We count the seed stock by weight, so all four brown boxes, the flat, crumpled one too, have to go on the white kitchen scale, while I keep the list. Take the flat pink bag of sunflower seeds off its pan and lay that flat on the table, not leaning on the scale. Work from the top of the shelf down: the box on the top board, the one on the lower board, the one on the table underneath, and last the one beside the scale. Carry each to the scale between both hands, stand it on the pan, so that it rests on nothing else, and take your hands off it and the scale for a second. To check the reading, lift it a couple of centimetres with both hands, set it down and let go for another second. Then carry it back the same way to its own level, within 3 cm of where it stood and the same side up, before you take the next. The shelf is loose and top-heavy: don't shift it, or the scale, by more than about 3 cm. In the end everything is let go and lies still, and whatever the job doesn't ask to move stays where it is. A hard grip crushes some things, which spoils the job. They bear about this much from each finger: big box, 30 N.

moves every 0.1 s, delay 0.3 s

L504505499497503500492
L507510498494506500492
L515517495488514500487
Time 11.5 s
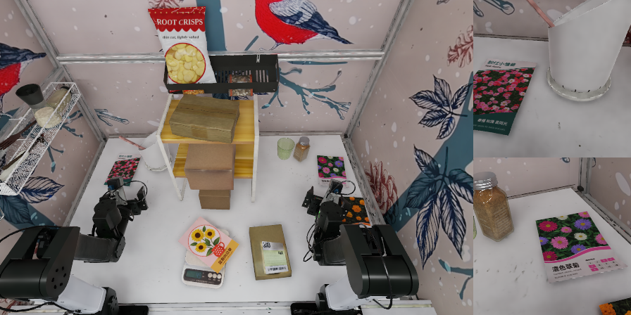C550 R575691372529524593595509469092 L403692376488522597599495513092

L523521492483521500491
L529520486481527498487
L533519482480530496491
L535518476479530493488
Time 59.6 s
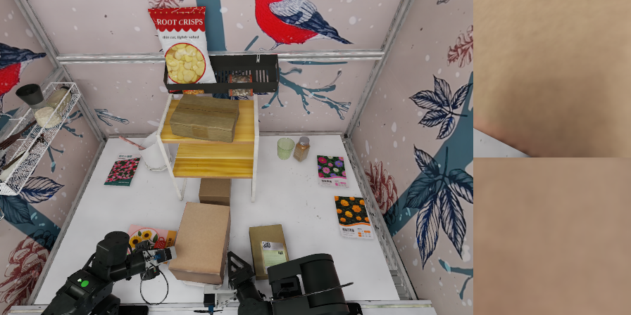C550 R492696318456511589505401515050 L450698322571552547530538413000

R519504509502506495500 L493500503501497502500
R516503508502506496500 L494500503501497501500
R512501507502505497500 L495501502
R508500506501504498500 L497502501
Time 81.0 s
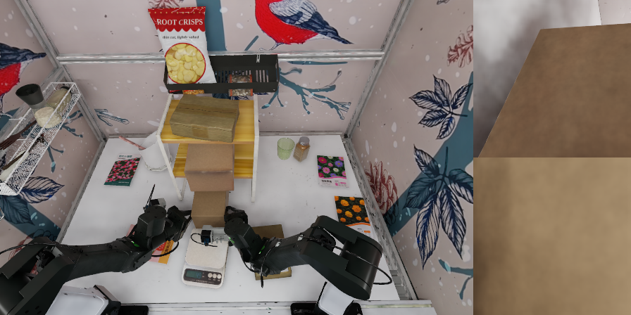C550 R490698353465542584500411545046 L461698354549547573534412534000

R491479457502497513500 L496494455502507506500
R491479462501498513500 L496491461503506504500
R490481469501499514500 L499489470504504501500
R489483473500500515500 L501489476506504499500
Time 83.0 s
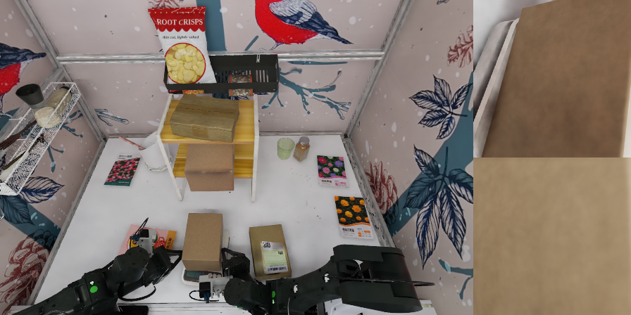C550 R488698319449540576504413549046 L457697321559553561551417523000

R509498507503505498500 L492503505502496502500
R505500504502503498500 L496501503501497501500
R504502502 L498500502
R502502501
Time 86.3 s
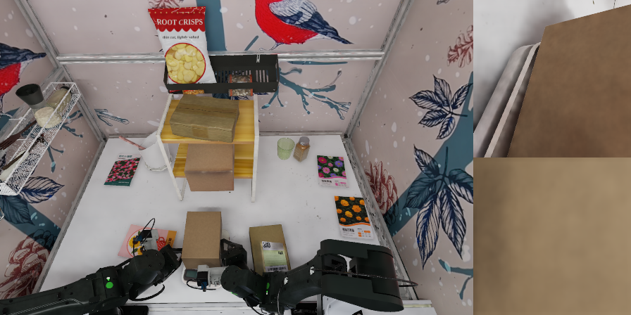C550 R487698327454539580502411545046 L457701325545557568557422528000

R492488493500495501500 L508482499502504495500
R494499493500495499500 L507492500502503496500
R494504493499495499500 L507496499501503497500
R494504493499495499500 L507497499501503497500
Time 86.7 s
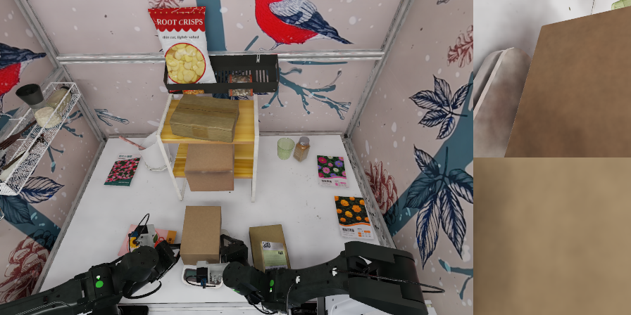C550 R487690327453536580506410544046 L457692325547553570554419525000

R494503493499495499500 L507497499501503497500
R494503493499495499500 L507496499501504497500
R494503492499495499500 L507496499501504497500
R494503492499495499500 L507496499501504497500
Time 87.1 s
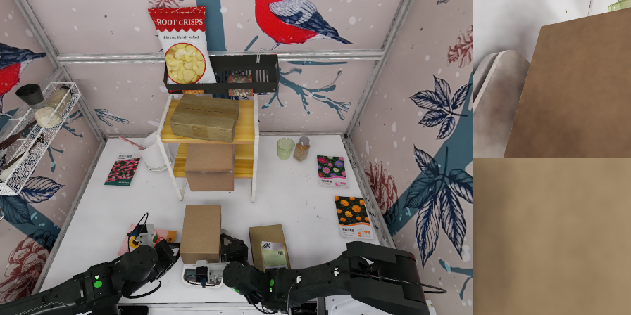C550 R487690327453536580506410544046 L457691325547553570554419525000

R494502493499495499500 L507496498501503496500
R495502494499495499500 L507496498500503496500
R495502494499495499500 L507496498500503496500
R495502494499495499500 L507496498500503496500
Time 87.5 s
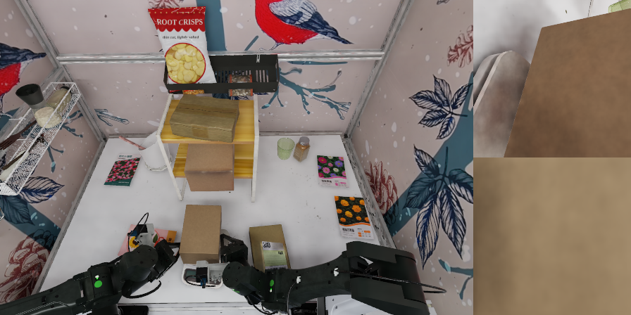C550 R487690327453536580506410543046 L457691325547553571554420524000

R495502494499495499500 L507496498500503496500
R495502494499495500500 L507496498500503496500
R495502494499495500500 L507496498500503496500
R495502494499495500500 L507496498500503496500
R495502494499495500500 L507496498500503496500
R495502494499495500500 L507496498500503496500
R494504495499496501500 L511497499501505495500
R494506495499497503500 L514498499501507493500
R494512496498498504500 L516503501501509492500
R495516496497499504500 L519507501501511491500
R496520496497499504500 L519509501501511492500
R497520496497499503500 L519509500501511492500
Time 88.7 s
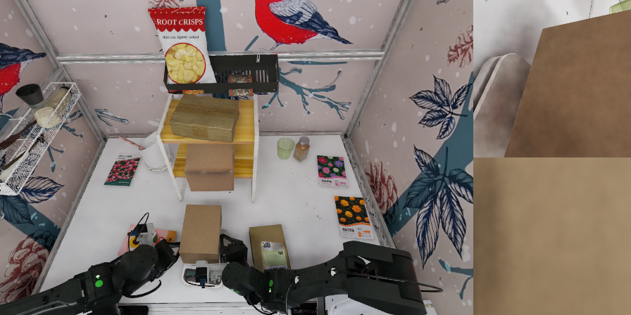C550 R486691327453536581506410543046 L457692326547553571555420524000

R508521499499502497500 L504513501500505498500
R520521502500505491500 L490518503499498504500
R531518503501506488500 L480520501498496508500
R541520505502508486500 L471524499497495511500
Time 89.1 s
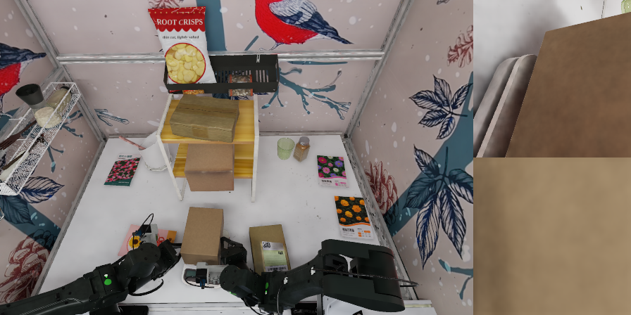C550 R487698328456537582506410544046 L457700328548555568556421524000

R536514502500504491500 L477518495496500507500
R527503499499501497500 L484514490495505504500
R520494500500501502500 L486515490494505504500
R516491501500501503500 L487517491494504505500
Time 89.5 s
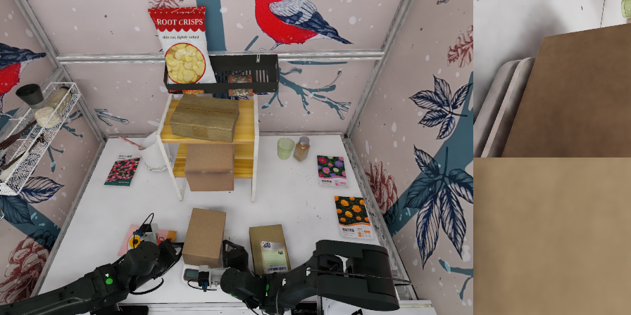C550 R489701327457540581502411545046 L457699329549553569554419523000

R519500504501504499500 L486525492493501508500
R521505506501505496500 L485528492493500510500
R523509508502507494500 L484531493492498511500
R523510508502507494500 L483531494492498511500
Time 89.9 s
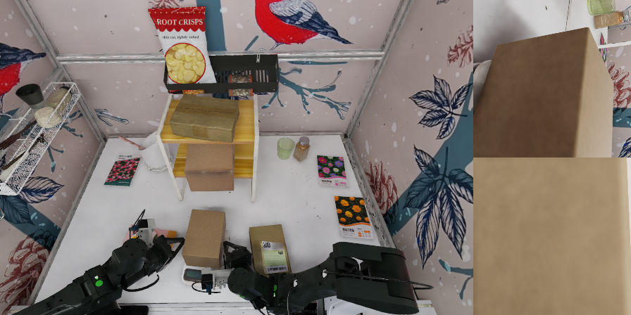C550 R488697324449538577505412548046 L458691329558544569547413516000

R523509509502508494500 L483532494492497511500
R523509509502508494500 L483532494492497512500
R521507508502507494500 L484531494493497511500
R516504507502506496500 L485528495493497510500
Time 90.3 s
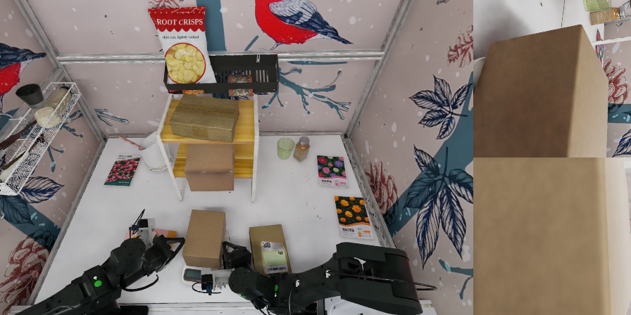C550 R488697324448538576506413548046 L458691329560543568546413515000

R512502506502505497500 L487523496495497508500
R507501505501504498500 L491514498496498506500
R504501503 L495508499498499503500
L498503500
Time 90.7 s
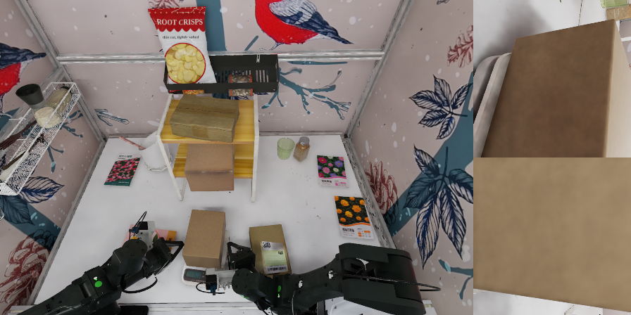C550 R492699325452539578504412547046 L456696328557549566551416519000

hold
R498499500
R498499500
R498499500
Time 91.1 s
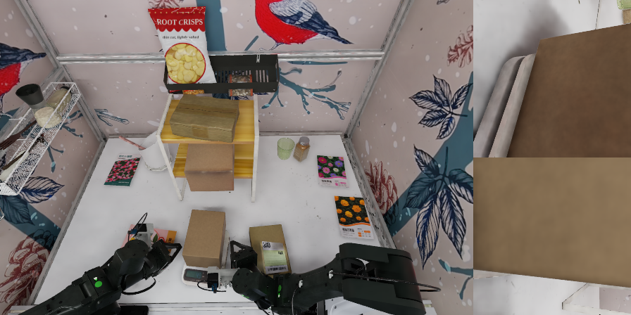C550 R494699326455540580503411546046 L454699327554553565554419522000

R498499499
R498499499
R498499499
R498499499
R498499499
R498499499
R498499499
R499499498500500499500 L498500497499499500500
R500499497500502499500 L496501494497498501500
R498497495 L496496492497497500500
R495494493 L497492492496497499500
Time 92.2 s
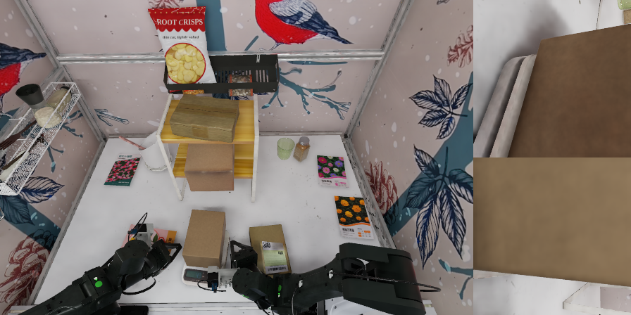C550 R494699326455540580504411546046 L454699327554553565554419522000

R489492494501501501500 L506485495499497496500
R484492496501500502500 L513479499501498494500
R483494498 L518480500502499494500
R484499499 L518483502502498495500
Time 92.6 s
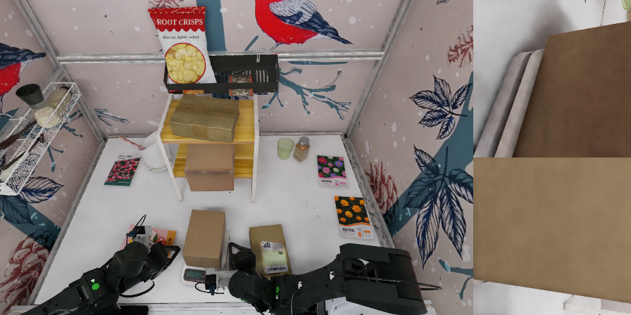C550 R492698324455540580504412547046 L453699326552555565554419524000

R486501500500501500500 L518485501501499496500
R487502501 L518487500501500496500
R488502499 L516486499501501495500
R489501498 L515485499501502494500
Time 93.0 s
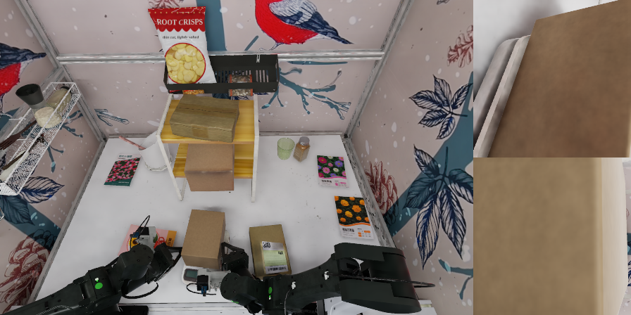C550 R487696323454539580506411546046 L457698324553555565554419524000

R489501496498496501500 L514484498500503493500
R489501496498496501500 L514484497500503493500
R489501496498496501500 L514484497500504493500
R489501496498496501500 L513484497500504493500
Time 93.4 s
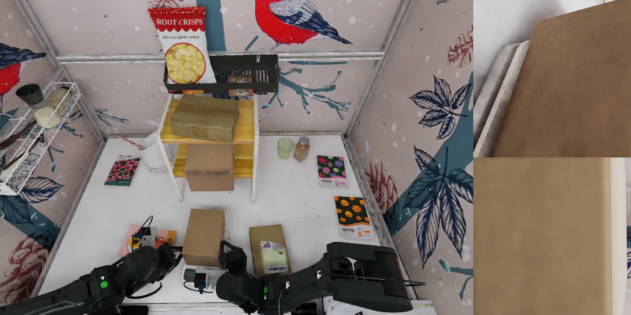C550 R487696324458538582506411544046 L457699325550556567555421525000

R490501495498496502500 L513484497500504493500
R490500495498496502500 L513485497501504493500
R491498496499495502500 L514483498501505493500
R490496496499494502500 L514481500502505492500
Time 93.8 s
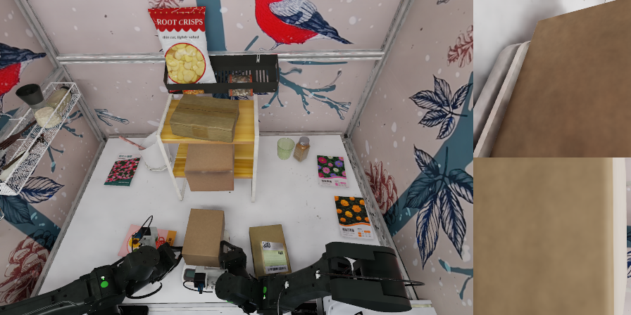C550 R487696325459538583506411544046 L457699325549556567555421526000

R490492497499493502500 L514477502503506491500
R490488497500491503500 L514475504503506490500
R490486497499491504500 L512475505504504490500
R490486496499492506500 L510476506504503491500
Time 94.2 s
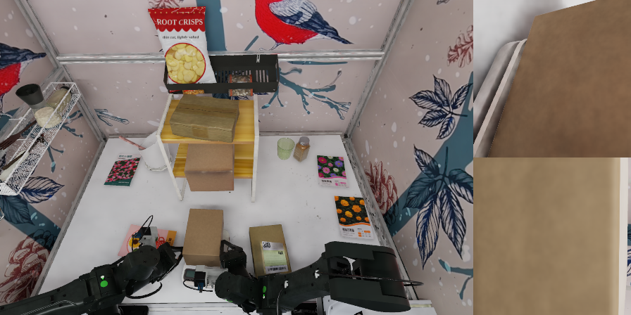C550 R487696325460538583506410544046 L458698325550557566555421526000

R492491498499493504500 L507482508504502492500
R493494500499493503500 L506485511504501493500
R493495499499493503500 L506487509504501494500
R493495496499493504500 L506487507505501495500
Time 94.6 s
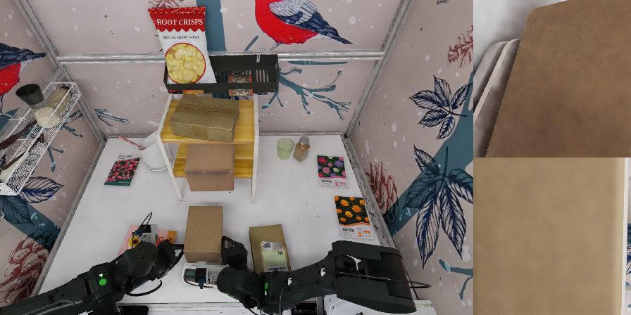C550 R488694327460537584505410543046 L458696326552555565553419527000

R492496493499493503500 L505488506504501496500
R492497492499493504500 L505488505504501496500
R492497492499493504500 L505489505504501496500
R492497492499493504500 L505489505504501496500
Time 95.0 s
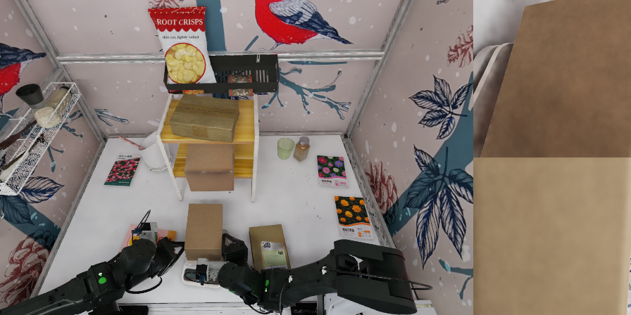C550 R488694329460537584506410543046 L459694327553553566550418526000

R492497493499493503500 L505489505504501496500
R491498493498494502500 L504490503503501497500
R492499494498495502500 L504492502503501497500
R492501494498495501500 L505493501502501497500
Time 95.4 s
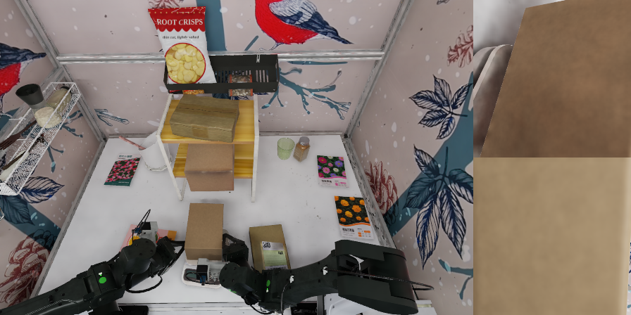C550 R488693329459536584506410542046 L459694328554552566550417526000

R492501494498495501500 L504493501502501497500
R492501494498495501500 L504493501502501497500
R492501494498495501500 L504493501502501497500
R492501494498495501500 L505493500502501497500
R492501494498495501500 L505493500502501497500
R492501494498495501500 L504493501502501497500
R492501494498495501500 L504493501502501497500
R492501494498495501500 L505493501502501497500
R487498497498492503500 L512486504503504493500
R482495499498490504500 L518480508505506488500
R483496510498490504500 L522478520506505484500
R483498517498490503500 L526477527508506482500
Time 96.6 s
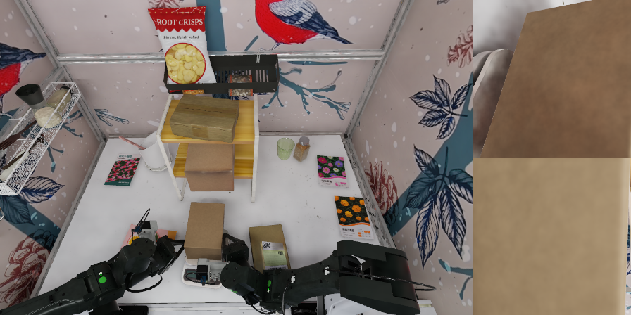C550 R488693329458536583507410542046 L459693328553552567549417525000

R483501525498490501500 L525481534507505483500
R483503529498491499500 L524485536506506484500
R482501534498492499500 L521487538504504485500
R482497539499494499500 L520483541504502485500
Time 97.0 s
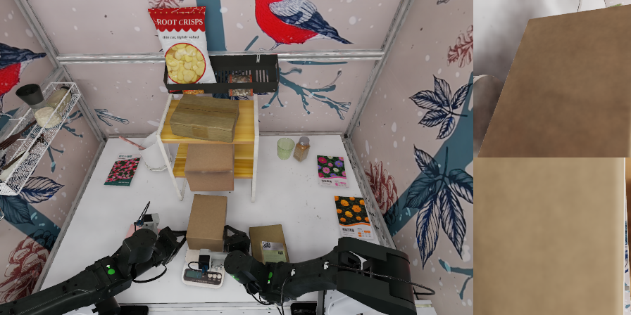C550 R490692336459535584508410542046 L460693337553548570543414526000

R482496541500494500500 L520481544505500484500
R482497541501493501500 L521482543504499482500
R480502539502489502500 L520488541503497479500
R477505538502485504500 L519492540503494477500
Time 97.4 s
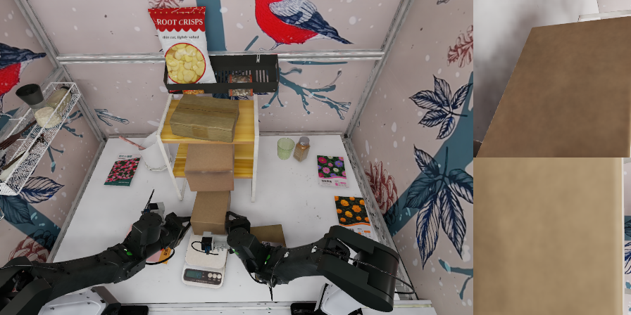C550 R491694350462538584506410543046 L462696351553544573536411528000

R478512534501485504500 L518503534501495481500
R479516531500486503500 L516512529499496486500
R479518524499487503500 L515516523498497490500
R479520519498488502500 L514521519497498493500
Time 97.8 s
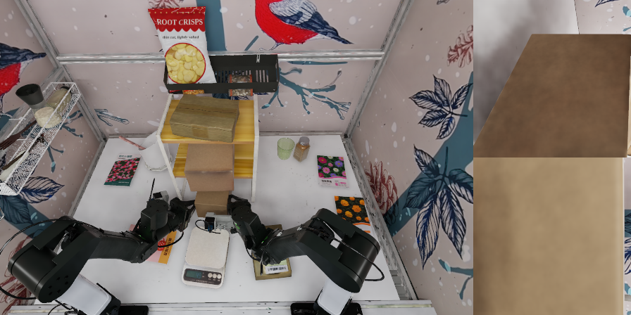C550 R492695366463537585506409542046 L463698367549536579520407530000

R484521511496492501500 L508522510496499497500
R488521505495496499500 L503523503494498500500
R495515499496496499500 L495517497494499501500
R504513497497497498500 L488515495494499502500
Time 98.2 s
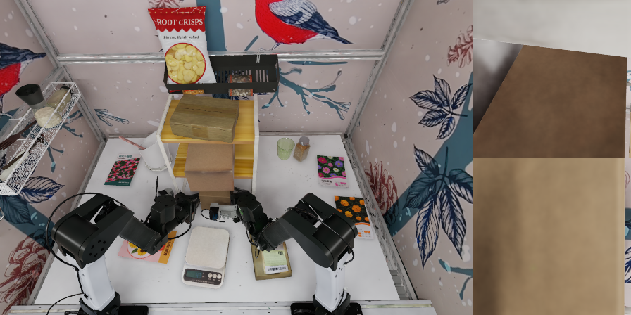C550 R494702378462538584505410543046 L464704378546533583510406532000

R510513495497496498500 L483513494494500502500
R517514494497497496500 L480514491494501503500
R521517491497495489500 L479518485492501508500
R522517490498494483500 L478523480491500512500
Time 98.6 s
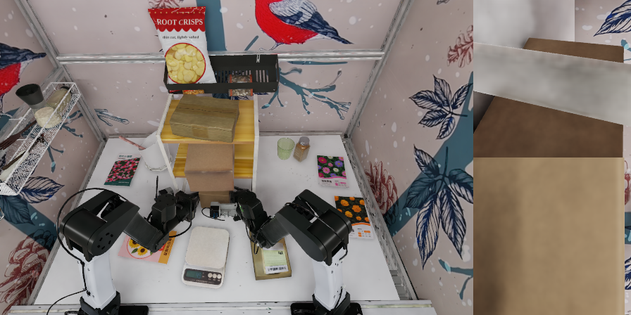C550 R493703379459538583505410543046 L463705380545532583508405531000

R527514484495492480500 L475526469487499515500
R534515479491492477500 L472535460482497517500
R540514476485498482500 L473538456477495515500
R544517475479504486500 L473541456474492512500
